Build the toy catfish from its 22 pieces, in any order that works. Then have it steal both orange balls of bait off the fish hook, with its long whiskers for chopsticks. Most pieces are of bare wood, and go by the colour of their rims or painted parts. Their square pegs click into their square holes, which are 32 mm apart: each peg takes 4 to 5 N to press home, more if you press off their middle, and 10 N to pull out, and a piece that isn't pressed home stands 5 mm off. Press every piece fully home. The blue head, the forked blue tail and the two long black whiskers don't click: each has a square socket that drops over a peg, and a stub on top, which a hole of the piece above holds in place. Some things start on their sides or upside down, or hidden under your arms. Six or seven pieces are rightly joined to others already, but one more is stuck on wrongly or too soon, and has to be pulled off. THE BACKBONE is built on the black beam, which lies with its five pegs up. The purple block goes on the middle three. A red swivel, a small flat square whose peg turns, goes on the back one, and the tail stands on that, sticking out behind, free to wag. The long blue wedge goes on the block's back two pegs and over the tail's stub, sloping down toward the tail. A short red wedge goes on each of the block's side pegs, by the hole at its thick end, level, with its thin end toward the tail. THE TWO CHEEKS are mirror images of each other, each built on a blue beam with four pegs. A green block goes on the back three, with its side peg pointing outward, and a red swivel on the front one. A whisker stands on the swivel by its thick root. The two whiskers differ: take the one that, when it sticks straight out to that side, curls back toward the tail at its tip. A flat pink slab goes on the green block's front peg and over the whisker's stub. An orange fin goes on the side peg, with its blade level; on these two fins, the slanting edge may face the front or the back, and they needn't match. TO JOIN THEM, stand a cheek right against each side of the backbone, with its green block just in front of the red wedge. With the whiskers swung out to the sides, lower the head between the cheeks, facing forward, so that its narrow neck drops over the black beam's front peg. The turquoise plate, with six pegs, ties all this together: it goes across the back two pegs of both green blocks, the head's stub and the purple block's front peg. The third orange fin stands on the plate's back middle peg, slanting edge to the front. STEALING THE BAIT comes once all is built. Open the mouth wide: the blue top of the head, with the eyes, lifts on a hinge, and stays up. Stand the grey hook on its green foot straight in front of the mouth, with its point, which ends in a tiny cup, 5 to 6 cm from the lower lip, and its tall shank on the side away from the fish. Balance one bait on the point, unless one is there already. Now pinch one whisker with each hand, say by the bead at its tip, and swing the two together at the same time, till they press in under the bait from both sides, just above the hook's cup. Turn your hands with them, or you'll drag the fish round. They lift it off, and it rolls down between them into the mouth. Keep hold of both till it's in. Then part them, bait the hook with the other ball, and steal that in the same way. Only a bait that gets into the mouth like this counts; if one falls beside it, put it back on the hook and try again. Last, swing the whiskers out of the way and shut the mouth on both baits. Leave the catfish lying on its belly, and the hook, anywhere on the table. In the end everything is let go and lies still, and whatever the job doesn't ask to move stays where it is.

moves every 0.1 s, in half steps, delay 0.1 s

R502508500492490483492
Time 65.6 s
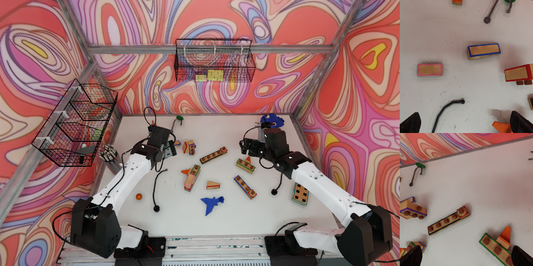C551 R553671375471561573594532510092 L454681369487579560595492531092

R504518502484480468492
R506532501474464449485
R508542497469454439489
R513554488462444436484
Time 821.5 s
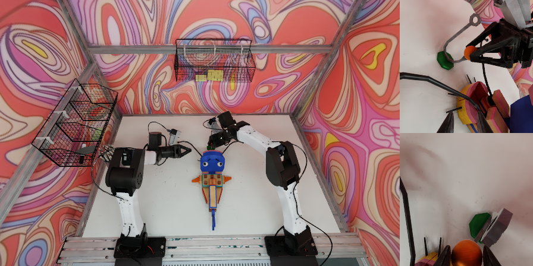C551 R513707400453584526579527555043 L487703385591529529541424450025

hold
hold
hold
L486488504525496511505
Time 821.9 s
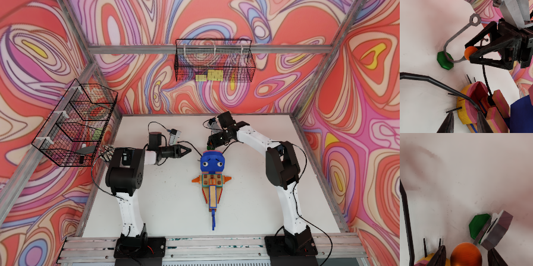C551 R513707400452584527579527555044 L487703385591529529541424449026

L475474507549494524505
R513470490 L459472511571494542500
R524438485502500502500 L448458520591494554500
R556416479518486500500 L437458528598494563500
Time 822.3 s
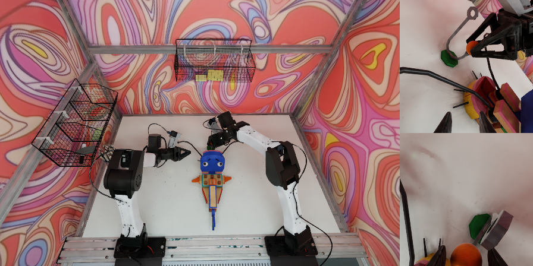C551 R513707399453584526579527555044 L484703384587533536549444433029

R586392476534472502500 L431472526595492569500
R615394485556454499500 L429480526591494576500
R623406500576442499500 L428480524588496580500
R619434502588434492495 L427474527586500585500
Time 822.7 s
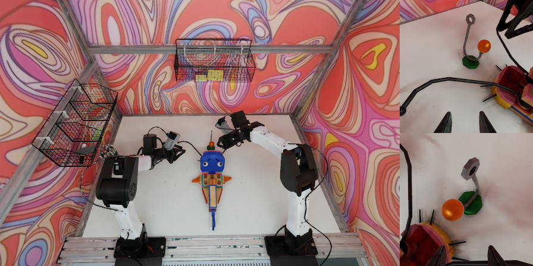C551 R532697395450580533570515570044 L476701386575541551559493419029

R611454503593430485495 L425474527583500589500
R603460506598430478494 L429478528575502590500
R602456508604432474495 L433482528569502589500
R590460512603438468500 L457498541548500565500
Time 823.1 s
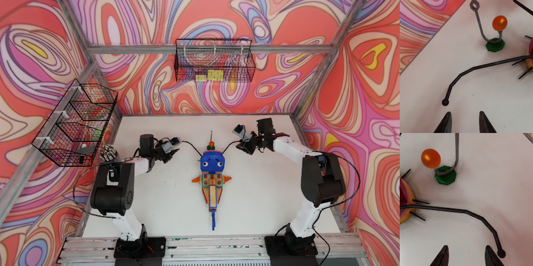C551 R553699392446571546547480586036 L468700389560547565547545424029

R580466517599444466500 L480512553529496543500
R530478535576458475500 L491514541517496522500
R490490550551470486500 L493512529510494513500
R472490539530482495500 L492492517509494507500
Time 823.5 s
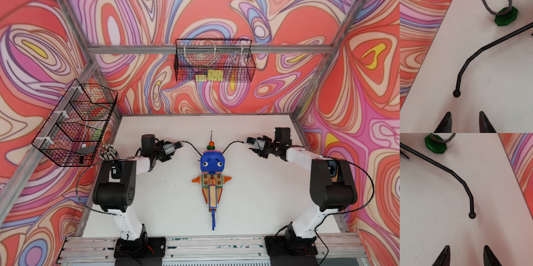C551 R565700395446560559525445580035 L465705392553551567537557427029

R474502517512488501500 L492482517509494505500
R483490506508492501500 L493484513506496503500
R487484506506494503500 L493484513506496503500
R488486501504494504500 L495484513506496503500
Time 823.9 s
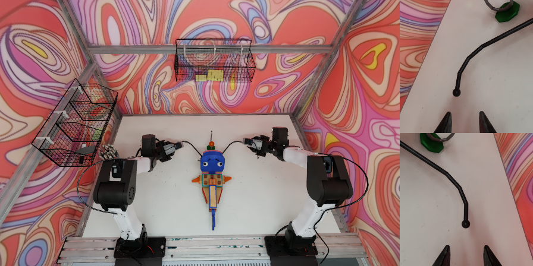C551 R563702397445559559521441578035 L465705393552551568537559428029

R488488501502496504500 L495484513506496501500
R488488499502496504500 L495484513506496501500
R488490499502496504500 L495484513506496501500
R488490499500496504500 L495484513506496501500
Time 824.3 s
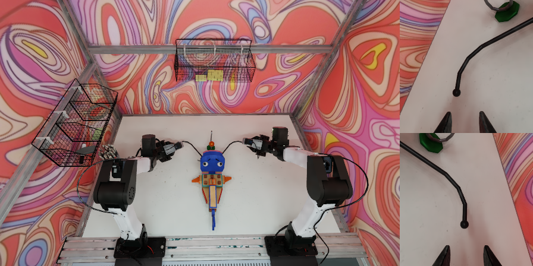C551 R563702397445558560521441578035 L465705393552551568537559428029

R488490499 L495484513506496501500
R488490497 L495484513506496501500
R488490497 L495484513506496501500
R488490497 L495486511504496502500
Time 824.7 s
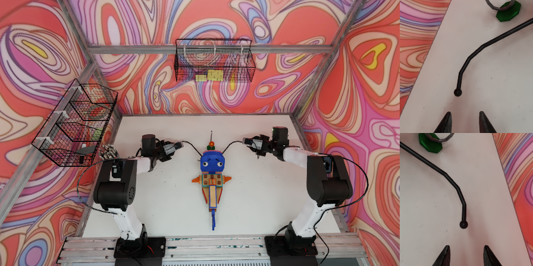C551 R563702398445558560521440578035 L465705393551551569537560429029

R488490499 L497488508
R488490499 L499488508
R488490499 L499488506
R488490499 L501488506
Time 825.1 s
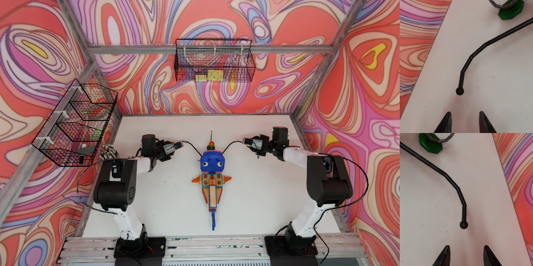C551 R563702397445558560521440578035 L464705394551551570537560429029

R488490499 L501488506
R492492499 L501488506
R496492500 L501486506
R498494500 L501488506
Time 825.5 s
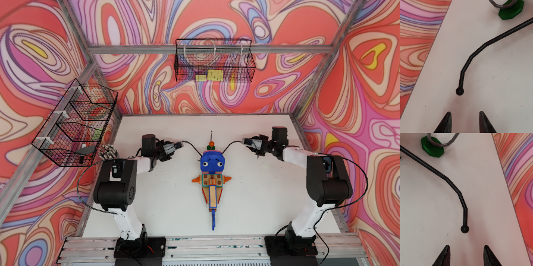C551 R561701397443558559520441578035 L464705394551551570537560429029

R500494502 L501488506
R500496502 L498490504
R500496502 L498488504
L498490504
L498490504
L498490504
L498490504
L498490504
L498490504
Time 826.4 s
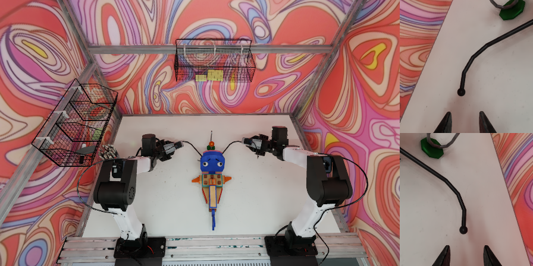C551 R561701397443557559520440578035 L464704394551550570537561430029

L500492502
L500494500
L500496500
L500496500
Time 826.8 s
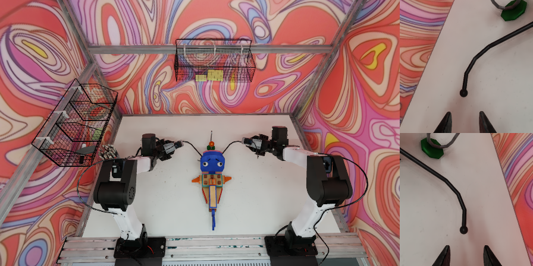C551 R561701397443558559521441578035 L464704395550550570537561430029

L500496500
L500496500
L498496500
L500496500
L500496500
L500496500
L500496500
R493508509502502500500 L510494517504500500500
R486516516502504500500 L518494532506500499500
R484518516 L518496532506502499500
R485518526504504500500 L517516528
R490512533506506497500 L512532521
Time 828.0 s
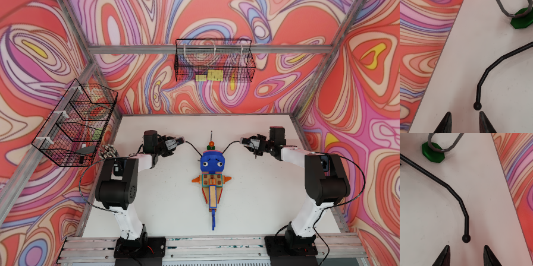C551 R558703398441557558521442579035 L467701400551547572537564433029

R492506539508506497500 L514536520
R494508533508506497500 L514532518
R495512525506506497500 L512526517
R498516520504506498500 L510522513
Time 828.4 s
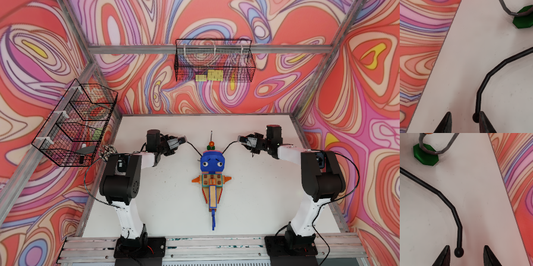C551 R556703402442556559521440577035 L469703402551547572537563432029

R501518512502506496500 L505524505
R505518507500506496500 L500530498496498500500
R506520501500504496500 L499534494494498501500
R506518501 L499534492492498501500
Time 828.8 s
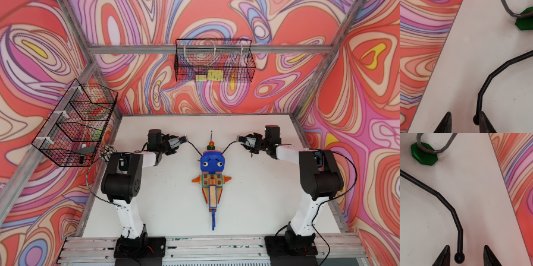C551 R555704402442556559522440577035 L470703403551546572537564433029

R506518501 L499536492492500501500
R506518501 L499536490492500501500
R506518501 L499536490492500501500
R506518501 L499536490492500501500
